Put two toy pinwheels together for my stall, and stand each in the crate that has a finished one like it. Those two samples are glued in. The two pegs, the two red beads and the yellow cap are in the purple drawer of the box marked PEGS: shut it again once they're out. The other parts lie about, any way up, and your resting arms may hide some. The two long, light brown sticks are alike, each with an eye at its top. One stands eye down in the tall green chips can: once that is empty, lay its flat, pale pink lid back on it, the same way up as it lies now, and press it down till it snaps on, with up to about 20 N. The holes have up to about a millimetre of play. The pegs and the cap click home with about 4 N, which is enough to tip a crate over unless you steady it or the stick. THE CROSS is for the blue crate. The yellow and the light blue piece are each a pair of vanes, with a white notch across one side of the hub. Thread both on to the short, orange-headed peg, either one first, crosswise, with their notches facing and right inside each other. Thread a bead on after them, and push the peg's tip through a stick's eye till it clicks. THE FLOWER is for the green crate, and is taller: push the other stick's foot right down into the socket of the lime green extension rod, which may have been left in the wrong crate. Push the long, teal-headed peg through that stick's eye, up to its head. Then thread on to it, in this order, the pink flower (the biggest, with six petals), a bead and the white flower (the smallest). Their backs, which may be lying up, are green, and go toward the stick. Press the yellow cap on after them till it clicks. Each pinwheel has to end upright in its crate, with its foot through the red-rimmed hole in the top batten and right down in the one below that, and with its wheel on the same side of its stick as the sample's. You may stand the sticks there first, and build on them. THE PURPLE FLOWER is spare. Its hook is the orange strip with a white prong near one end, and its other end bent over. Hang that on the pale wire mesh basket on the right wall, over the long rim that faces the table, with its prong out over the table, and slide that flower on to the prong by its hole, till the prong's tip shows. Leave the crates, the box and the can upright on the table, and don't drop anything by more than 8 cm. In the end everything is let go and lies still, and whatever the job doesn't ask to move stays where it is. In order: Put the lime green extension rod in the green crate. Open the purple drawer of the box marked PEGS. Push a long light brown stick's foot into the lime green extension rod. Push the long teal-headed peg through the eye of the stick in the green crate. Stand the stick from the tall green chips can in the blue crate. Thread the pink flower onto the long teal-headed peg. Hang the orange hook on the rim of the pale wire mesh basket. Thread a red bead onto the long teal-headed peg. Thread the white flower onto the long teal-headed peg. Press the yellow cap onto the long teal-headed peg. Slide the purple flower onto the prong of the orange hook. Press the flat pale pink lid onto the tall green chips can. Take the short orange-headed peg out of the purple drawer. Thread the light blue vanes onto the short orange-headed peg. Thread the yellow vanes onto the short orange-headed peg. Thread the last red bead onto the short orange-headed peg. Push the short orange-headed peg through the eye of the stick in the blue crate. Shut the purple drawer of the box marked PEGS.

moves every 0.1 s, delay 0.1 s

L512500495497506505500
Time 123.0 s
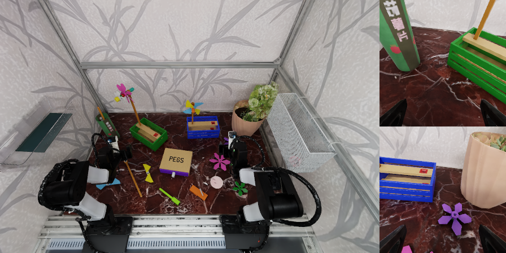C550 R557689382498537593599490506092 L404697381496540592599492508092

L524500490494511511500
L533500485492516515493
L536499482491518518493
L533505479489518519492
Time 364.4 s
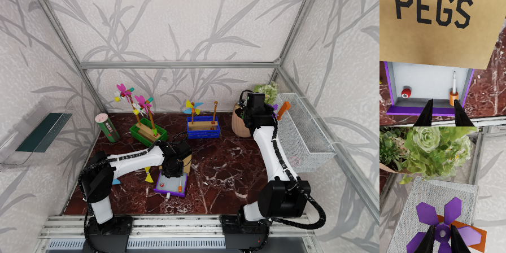C550 R594633384568541561531409526020 L484699335505600506600495495024

L512507489495503498500
L512505491496503498500
L511504491497503498500
L510504491497503498500
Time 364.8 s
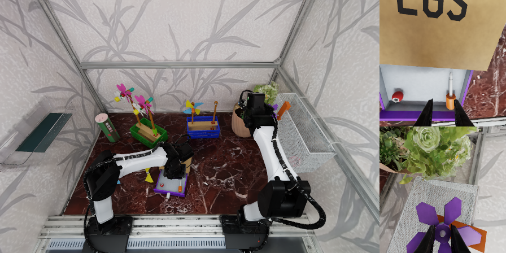C550 R594633384568541561531409526020 L487701334506600504600494494024

L510505491496503498500
L508504491496503498500
L506502492497503499500
L504500492497502499500
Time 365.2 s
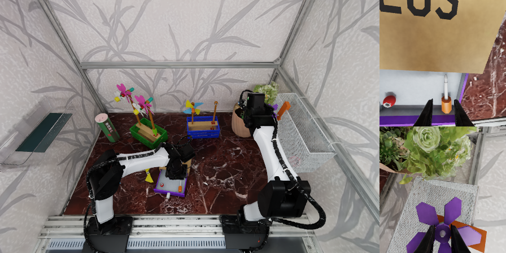C550 R594633384568541561531409526020 L489703334508600502599492493024

L503499492497502500500
L503499491497502500500
L502499491497502500500
L501499492498502500500
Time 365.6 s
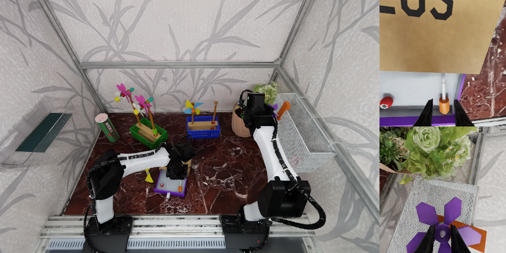C550 R594633384568541561531409526020 L490703334509600502599491493024

L500499494
L499500497
L498500498
L498500499
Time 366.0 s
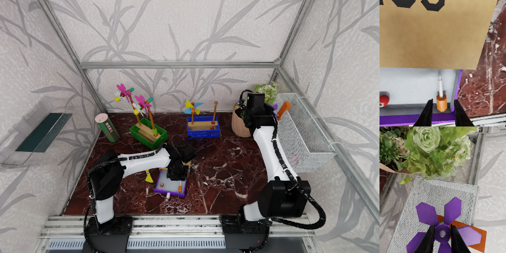C550 R594633384568541561531409526020 L490703333510600501599491492024

L498500499
L498500499
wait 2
R505502500 L498505501499500502500
R511504499 L497511501498500503500
R516505500 L497516502497500505500
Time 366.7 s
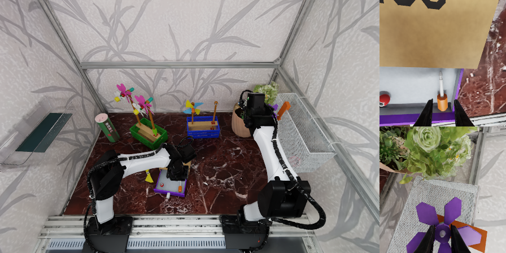C550 R596634384569542559532409527020 L490703332509600500599491491024

R516504502 L497520504497499506500
R509502504501497500514 L498519503497498505500
R503499506502497500514 L499515503499498504500
R487494506502497500513 L500512503500497503500
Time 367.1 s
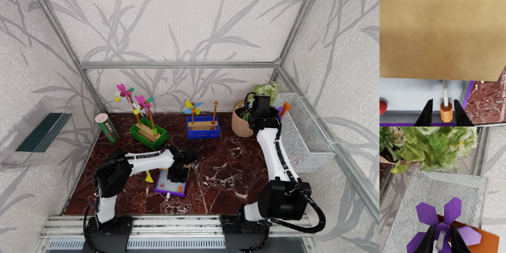C550 R600636382570542558532409527033 L489709332503600496600497491024

R476490506502497500500 L501513504500496503500
R468487505 L501510505501496502500
R467484504 L502507506501496502500
R478487502 L503503507502497500500
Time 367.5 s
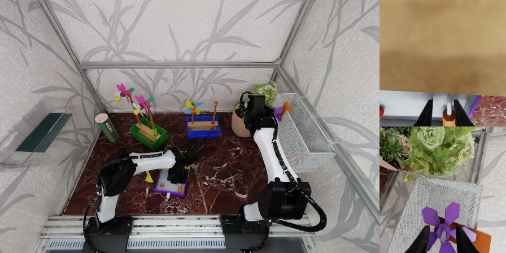C550 R592633384567541562531409527033 L488712331500600495600499493024

R484493501 L502502507502497500500
R487498502499503501500 L501503506502498500500
R486499503 L501503505
R487498504 L501503505
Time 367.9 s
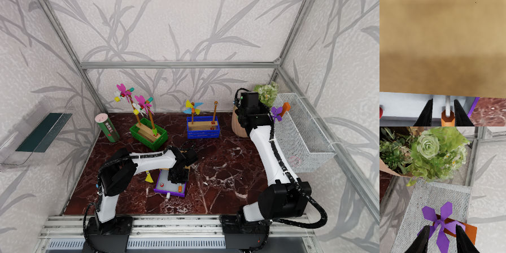C550 R587630383568540562531409525033 L489712332501600496600499493024

R489499503 L501502503
R490499504 L501501502
R490499504
R490498505
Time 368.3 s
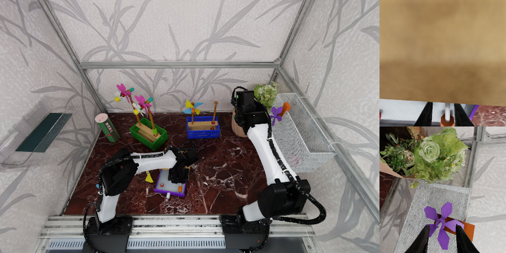C550 R584629383568541561532409525033 L489713332500600496600499494024

R491499505
R494500505
R496501504
R497501505
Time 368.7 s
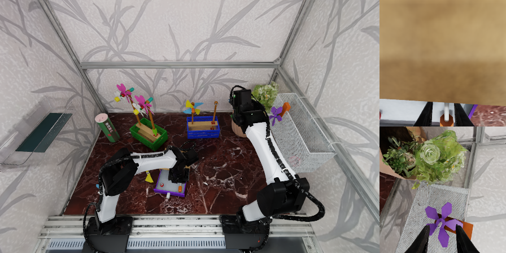C550 R582628383568541561532409525033 L489712333501600497600499494024

R497500505
R496500506
R496500506
R497501505
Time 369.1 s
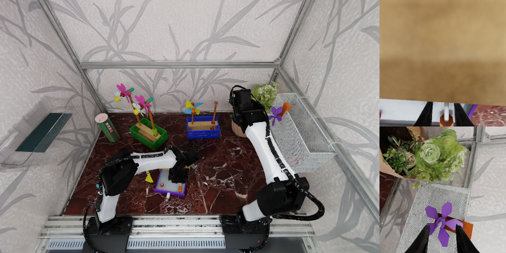C550 R582628384568541561532409525034 L489712333501600497600499494024

R499501502
hold
hold
hold
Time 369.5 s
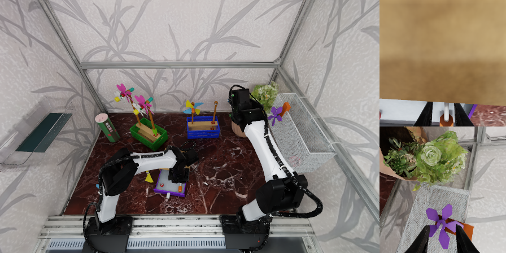C550 R582628384568541560532409525034 L489712333501600497600499494024

hold
hold
hold
R486507502500494499500 L500500500500500501476
R472513504501488497500 L500500500500500501476
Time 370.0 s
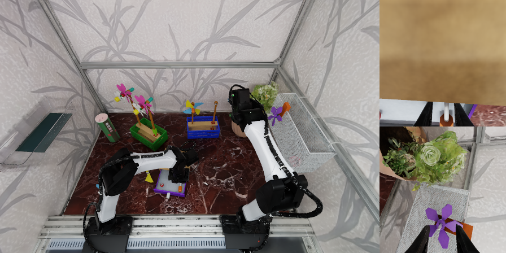C550 R581628384568541561532409525034 L489712333501600497600499494009

R466517505501485497500 L499500500500500501490
R463515503503482496500 L497491499499499501495
R462509502506481497500 L497480499499499501495
R463506501507481497500 L498474499500500501495
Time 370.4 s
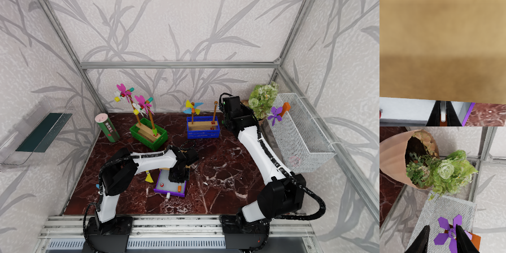C550 R570637385560540570523408532034 L489711333500600496600500494005

R461506499508481497500 L492467506499496498495
R460508498508480497500 L484463512499492495495
R463509497508481497500 L480461515499490493495
R463508495508480497500 L476464521499487490495
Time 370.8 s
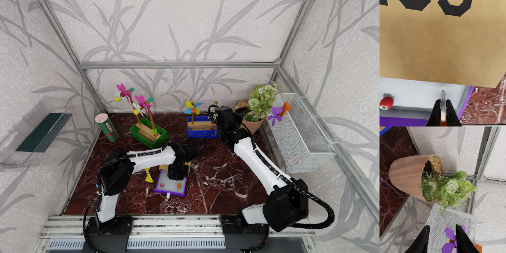C550 R558643383548535581513407533034 L486704336501600495600499500005

R462507492509480497500 L475471521499486489495
R464507491508481497500 L476480519498487489495
R463507488509481496500 L475487517498486489495
R464508487509480496500 L478489518499486488495
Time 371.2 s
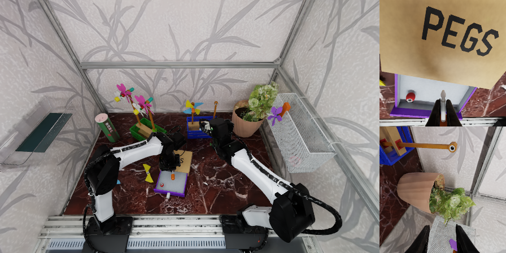C550 R547649380534530589503405531034 L478698345510599495598491516005

R467508486509481496500 L482488517500487487495
R467507483509481496500 L491484520501486486495
R466506481510481496500 L499482522501485486495
R469506481509482496500 L504482520500486487495
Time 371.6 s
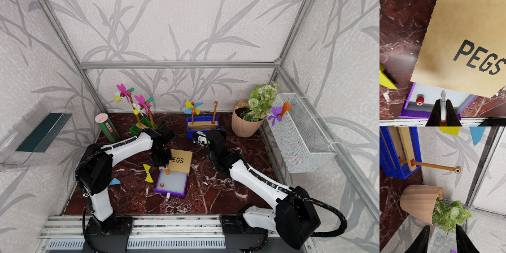C550 R537655375519525595492404527034 L471697350518598495594484530005

R470507479509482495505 L513479524499485486495
R470507477510481494505 L521476528498484486495
R472506478509482494500 L523478527497485487495
R471507479508483492500 L527484523493484489495
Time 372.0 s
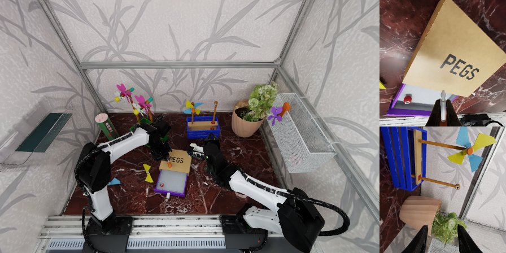C550 R528662367504521598481404521038 L475690359529596499586474543005

R468506481507484491500 L531486520491483490495
R470507483506486491500 L531486518490484490495
R473514481505489489500 L535486514489485491495
R477521479504492487500 L538487510488486492495
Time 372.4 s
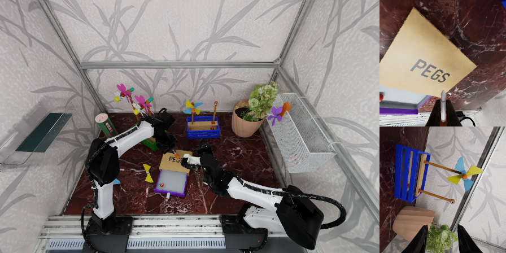C550 R517665362491517598469406514038 L484687367537593499576471558005

R481524477504494487500 L539489507488487492495
R489517483504497490500 L531493501489490494495
R498512493505501494500 L527495496489491495495
R503508500505503497500 L524495495490492496495
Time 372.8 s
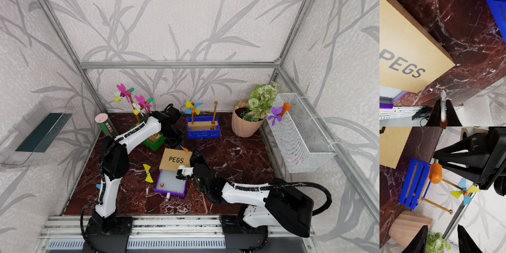C550 R511672356487518597457410510038 L494685371542591495568472568005

R504509502504503498500 L524496496491493496495
R504508501504502498500 L522496496492495496495
R503505500504502499500 L519497495492496496495
R503505500503501499500 L515497496493496496495
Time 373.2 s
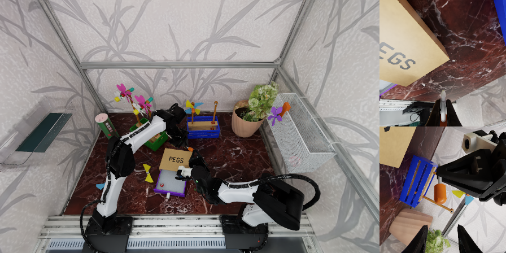C550 R511676357491516598455411510038 L500684371544590493563475573005

R503505499 L514498495494497497495
R504505499502501499500 L514498495494497497495
R504506499 L515497496495497497495
R504506499502501498500 L514498496495498497495
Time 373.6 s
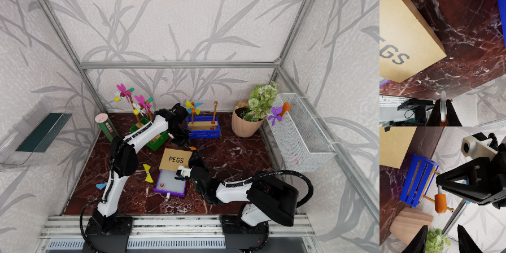C550 R511677358492515599455411510038 L503684371545589491560477576005

R503504499 L510498496496499497495
R503503498 L507498496496499497495
R503501498 L505499495497500498495
R503501497 L505498496497500497495
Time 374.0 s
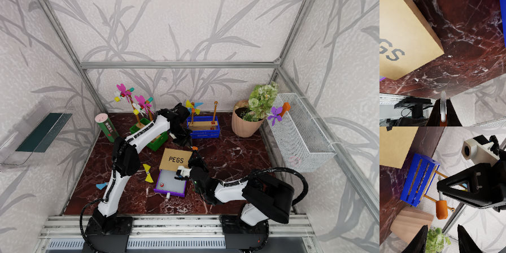C550 R511677358493514599455411510038 L504684371545589490559478578005

R504502497 L506499497498500497495
R504502497 L506498497498500497495
R503502498 L505499497
L504500498
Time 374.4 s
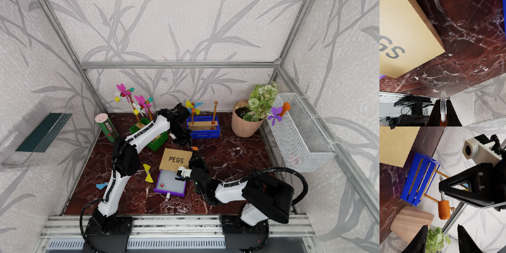C550 R512678357493514599453412509038 L504683371546588489559479578005

L503500499
hold
hold
hold
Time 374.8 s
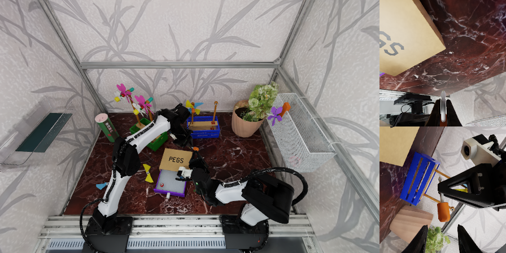C550 R512678357493513599453412509038 L505683370547587488559479578005

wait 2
R498500507500501500500
R496500512499503500500
R495500516499503500500
R494498516500503500500
R497500514498503499500
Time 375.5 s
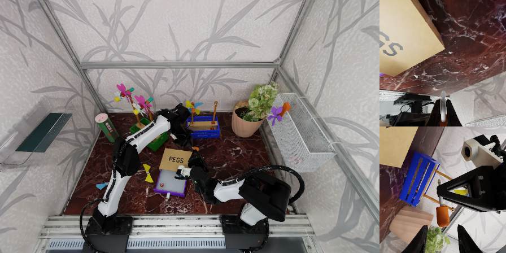C550 R511678360495514599454412510038 L505683370547587488559479578005

R497502512497504497500
R498501511497504497500
R498504511496504496500
R502507511495505495500
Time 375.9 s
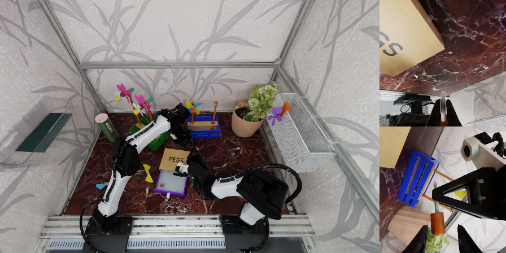C550 R510677363497515599452413512038 L505683370547587488559479578005

R502507511494505495500
R502505509496505496500
R502505506497504498500
R502505504498503498500
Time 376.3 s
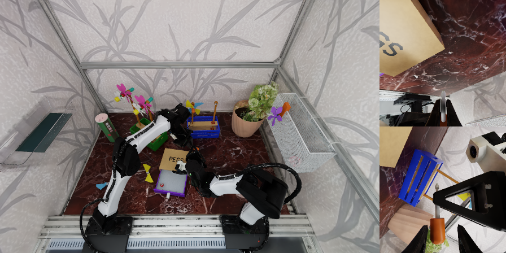C550 R510678365499518598449415515038 L505683370547587488559479578005

R503504503498503499500
R503502504499503499500
R502502504499503500500
R502501503
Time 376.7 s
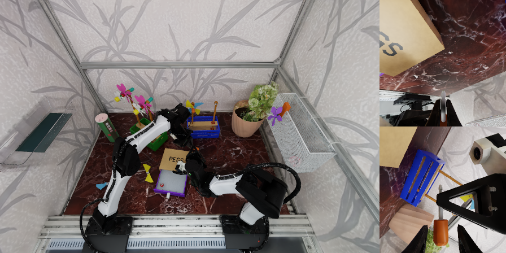C550 R510679365500519598449416517038 L505683370547587488559479578005

R501500502
hold
hold
hold
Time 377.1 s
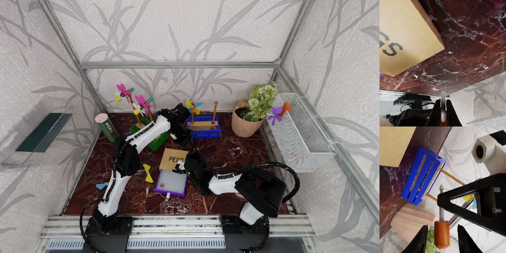C550 R511679366502520598449416518038 L505683370547587488559479578005

hold
hold
R500500500500500500462
R500500500500500500462
R500500500500500500483
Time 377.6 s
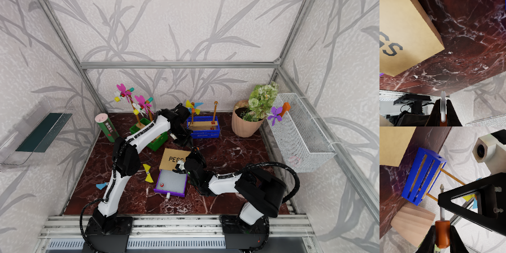C550 R511679366502520598449416518017 L505683370547587488559479578005

R499499500500500500483
R499499500500500500483
hold
hold
hold
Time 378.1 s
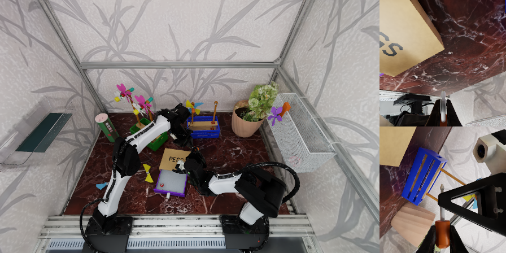C550 R511679366503520598449416518017 L505683370547587488559479578005

hold
L499500499500500500518
L499500499500500500518
L499500499500500500514
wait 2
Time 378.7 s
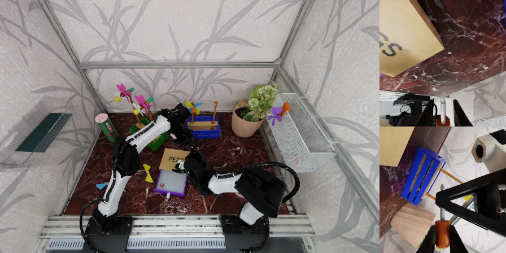C550 R511679366503520598449416518017 L505683371547587489559479578022

hold
L492488501
L486474503
L474468501501499503500
L462469499501497507500
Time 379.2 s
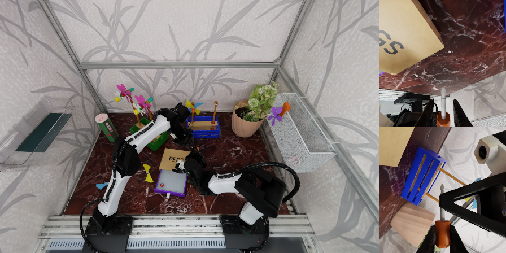C550 R511679366503520598449416518017 L505679371548587489559478578022

L455478496500495510500
L450482491502494512500
L449486486504493513500
L447491484505493514500
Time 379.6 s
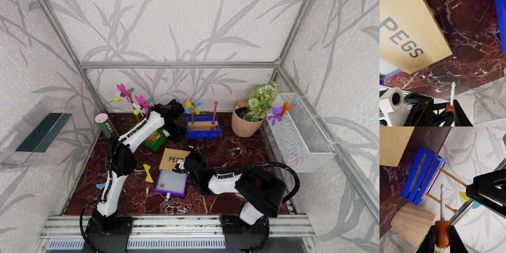C550 R511679366503520598449416518017 L492677368538592490557485581022

L450496486506493513500
L452501489507492512500
L454504489507492512500
L468500496506493508500
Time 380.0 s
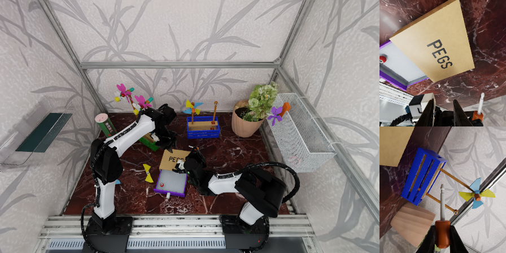C550 R511679366503520598449416518017 L477680361525597493555492583022

L469500497507493507500
L466502495507493507500
L458507488506492509500
L468500494506494507500
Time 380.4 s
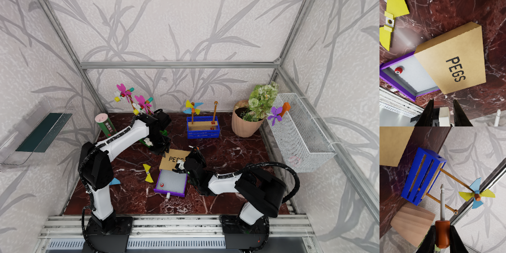C550 R511679366503520598449416518017 L468684357517599497551494586022

L468500496507493506505
L465503495507493507505
L456508489505492508500
L467502494505493506500
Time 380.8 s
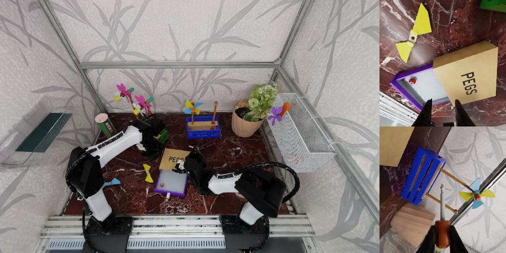C550 R511679366503520598449416518017 L458687353510599500547495588026

L468501497506493505500
L465503496506493505500
L456508490505491507500
L466503494505493506500
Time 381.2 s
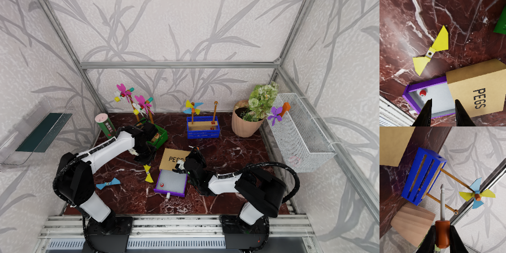C550 R511679366503520598449416518017 L448690349505600503542495591026

L468502496506494505500
L465504496506493504500
L456508491505491505500
L466503494504493505500
